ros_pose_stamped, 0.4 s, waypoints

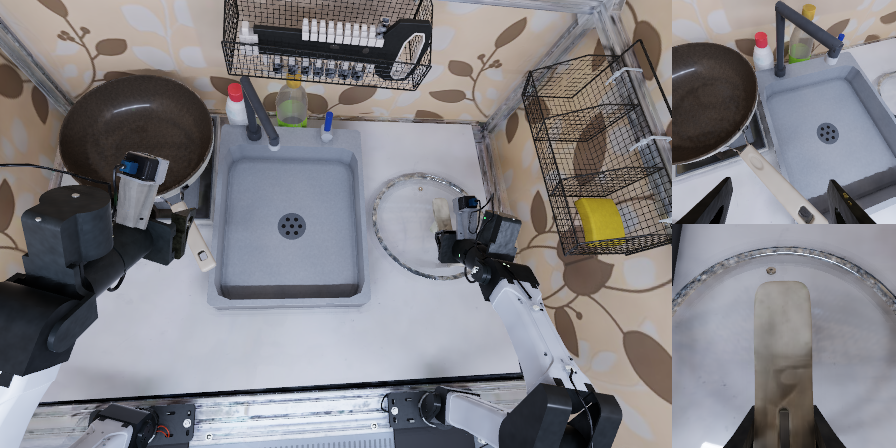R 375 -354 101, 56 4 -82, 3 -100 -3, 35. L 350 195 333, 72 -25 -65, -33 -95 1, 66. Camera 143 9 862, 32 -13 -94, -4 -99 12
right_pose: {position: {x: 0.3748, y: -0.3535, z: 0.1015}, orientation: {x: -0.955, y: -0.009, z: -0.295, w: 0.019}}
right_gripper: {position: 0.0349}
left_pose: {position: {x: 0.3497, y: 0.1950, z: 0.3330}, orientation: {x: 0.896, y: -0.148, z: 0.412, w: 0.073}}
left_gripper: {position: 0.0656}

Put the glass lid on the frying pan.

right_pose: {position: {x: 0.3808, y: -0.3398, z: 0.1613}, orientation: {x: -0.935, y: -0.040, z: -0.351, w: 0.022}}
right_gripper: {position: 0.0000}
left_pose: {position: {x: 0.3460, y: 0.1774, z: 0.3437}, orientation: {x: 0.860, y: -0.228, z: 0.438, w: 0.124}}
left_gripper: {position: 0.0662}
